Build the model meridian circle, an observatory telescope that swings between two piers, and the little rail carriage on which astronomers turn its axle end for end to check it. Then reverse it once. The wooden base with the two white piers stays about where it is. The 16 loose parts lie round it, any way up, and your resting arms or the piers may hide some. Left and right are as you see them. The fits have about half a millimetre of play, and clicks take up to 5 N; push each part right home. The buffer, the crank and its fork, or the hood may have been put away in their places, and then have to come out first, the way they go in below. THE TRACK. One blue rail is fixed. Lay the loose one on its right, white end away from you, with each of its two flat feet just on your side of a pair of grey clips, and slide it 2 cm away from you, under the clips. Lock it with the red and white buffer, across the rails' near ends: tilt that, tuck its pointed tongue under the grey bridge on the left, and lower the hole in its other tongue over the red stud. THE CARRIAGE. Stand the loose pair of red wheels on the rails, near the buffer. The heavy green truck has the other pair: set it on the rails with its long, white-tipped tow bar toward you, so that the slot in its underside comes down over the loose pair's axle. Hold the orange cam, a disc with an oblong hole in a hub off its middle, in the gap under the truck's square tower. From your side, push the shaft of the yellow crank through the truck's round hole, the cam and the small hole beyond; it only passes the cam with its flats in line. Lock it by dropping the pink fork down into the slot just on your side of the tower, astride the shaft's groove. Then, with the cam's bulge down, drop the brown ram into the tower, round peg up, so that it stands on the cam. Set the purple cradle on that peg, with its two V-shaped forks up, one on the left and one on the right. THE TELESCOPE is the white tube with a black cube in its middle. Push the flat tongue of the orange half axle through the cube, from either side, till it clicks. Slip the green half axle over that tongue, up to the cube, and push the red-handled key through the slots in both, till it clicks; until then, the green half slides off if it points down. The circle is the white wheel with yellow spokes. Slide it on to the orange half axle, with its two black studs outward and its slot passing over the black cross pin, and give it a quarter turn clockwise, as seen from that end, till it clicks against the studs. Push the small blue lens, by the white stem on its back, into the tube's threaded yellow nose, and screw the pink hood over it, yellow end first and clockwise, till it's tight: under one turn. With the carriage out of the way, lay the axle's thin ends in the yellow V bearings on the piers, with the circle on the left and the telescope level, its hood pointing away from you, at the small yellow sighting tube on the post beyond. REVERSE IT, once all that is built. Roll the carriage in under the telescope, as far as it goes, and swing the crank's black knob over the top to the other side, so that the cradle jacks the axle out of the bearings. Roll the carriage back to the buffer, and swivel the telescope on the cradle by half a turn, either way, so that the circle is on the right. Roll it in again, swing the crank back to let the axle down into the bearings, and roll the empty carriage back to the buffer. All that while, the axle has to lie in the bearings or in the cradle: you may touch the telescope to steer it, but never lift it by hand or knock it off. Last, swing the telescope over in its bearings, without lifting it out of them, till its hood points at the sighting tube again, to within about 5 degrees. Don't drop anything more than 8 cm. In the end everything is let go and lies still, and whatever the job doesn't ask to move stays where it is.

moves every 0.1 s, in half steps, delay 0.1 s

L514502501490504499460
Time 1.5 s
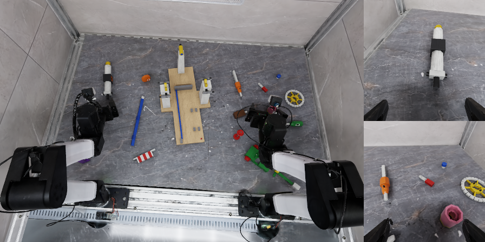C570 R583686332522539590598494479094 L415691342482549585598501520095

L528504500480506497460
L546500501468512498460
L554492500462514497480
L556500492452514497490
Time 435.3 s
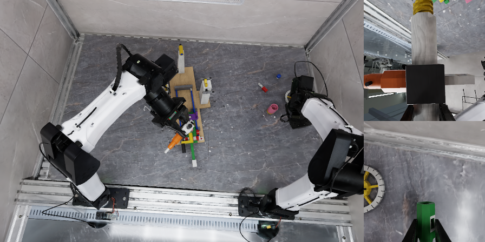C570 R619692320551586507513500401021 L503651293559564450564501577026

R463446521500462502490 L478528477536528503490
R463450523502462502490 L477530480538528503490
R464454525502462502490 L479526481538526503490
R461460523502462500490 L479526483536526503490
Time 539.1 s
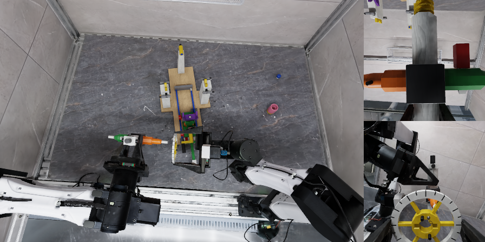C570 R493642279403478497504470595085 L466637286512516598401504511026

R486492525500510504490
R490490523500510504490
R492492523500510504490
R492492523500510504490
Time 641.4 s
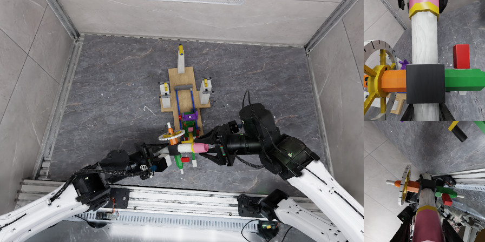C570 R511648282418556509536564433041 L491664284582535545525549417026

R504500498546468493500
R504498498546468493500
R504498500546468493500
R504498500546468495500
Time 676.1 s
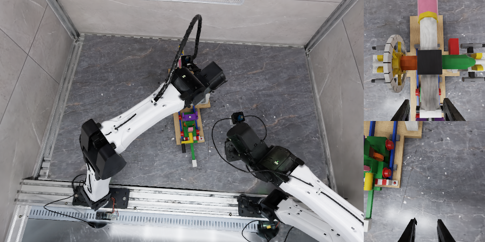C570 R541675293490586550598500520028 L503661335494587548599501510041

R463498515531516484500 L454484471494502504500
R459486515539516489500 L440492468490502505500
R438490502543510487500 L420498468486502505500
R432496501543510485500 L412496474484502501500
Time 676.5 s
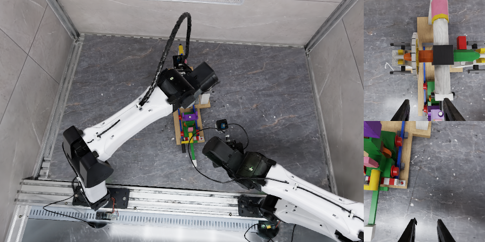C570 R532679290497582556597489521028 L496656331494587549599501511041

R432496503545512485500 L412502480480504499500
R428490507547512487500 L415512484476508498500
R451478515542512495500 L449520486478510500500
R453480515540512493500 L451524483478512496500
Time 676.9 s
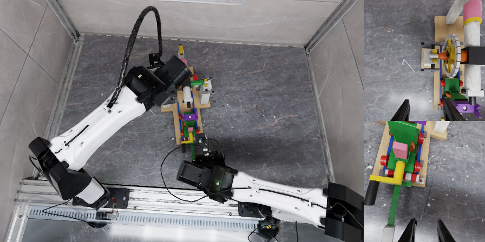C570 R520684285503575566595476522028 L480653330495589544599499514041

R447486512539510489500 L447524484475514492500
R457486511535508490500 L459524483479512493500
R456492503533504486500 L453516485483510489500
R458490505535506486500 L450518477481514487500
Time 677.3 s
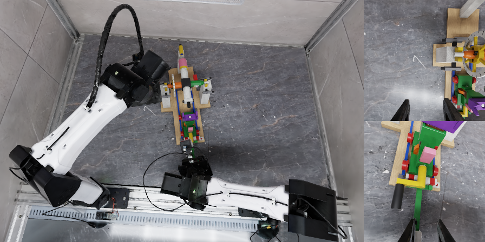C570 R511687283507568573594471519028 L469654329497593538599498513041

R446492506535504484500 L440522470479516483500
R450496502535502482500 L430518475483514479500
R480484507529504484500 L462516479487514483500
R487480511527504486500 L470518478488518479500
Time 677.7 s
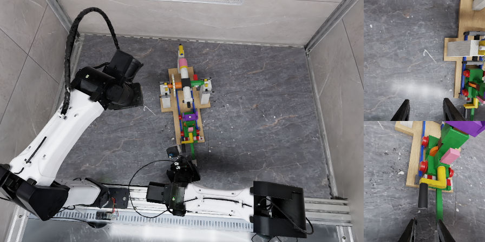C570 R502690281510562578592465516028 L456655325503595532599492514041

R489480511527502486500 L466520476490520475500
R491480511525500486500 L473520482490516479500
R497480510523500486500 L468514476494516476500
R505476514519500489500 L476512476498520472500
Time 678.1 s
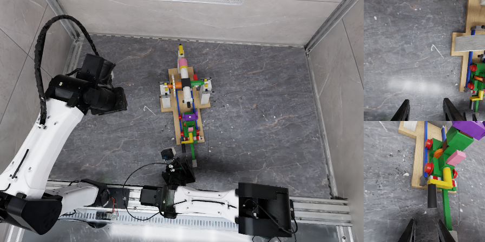C570 R499691281513558580591462514028 L447657321512595529598484512041

R505474516519500491500 L478516475498518474500
R505476514519498491500 L483510479502516476500
R505476514519498491500 L493508484504518476500
R503480512518498493500 L495510484504518476500
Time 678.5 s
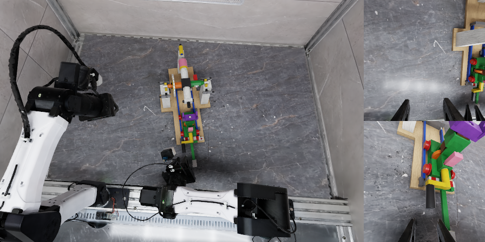C570 R499690281514557581591460513028 L440658317521593530596475510041

R501484510514500495500 L499508490505516480500
R501488508510500497500 L506506494507516481500
R500492504 L508506495507516481500
L504506496507512481500
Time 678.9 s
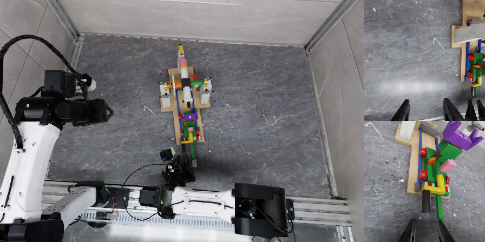C570 R499688282515551585590457510028 L436658314527591532595469507041

L506504498505512484500
L508504497507512483500
L508504497507512483500
L508506497505512484500
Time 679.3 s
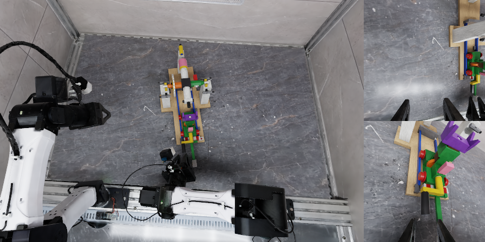C570 R499688283515550585590457510028 L434658312531589535594465505041

L512502501505512486500
L514502505503510488500
L517504507501510490500
L515502509501508490500
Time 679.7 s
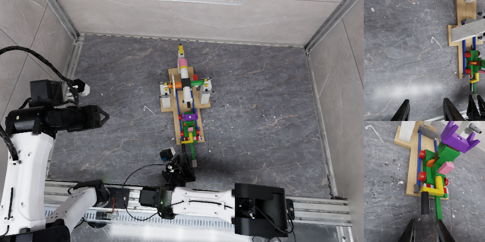C570 R499688283515550585590457510028 L434658311533587536593463503041

L515504509499508490500
L515504509499508490500
L513504507499506492500
L508506505500504494500
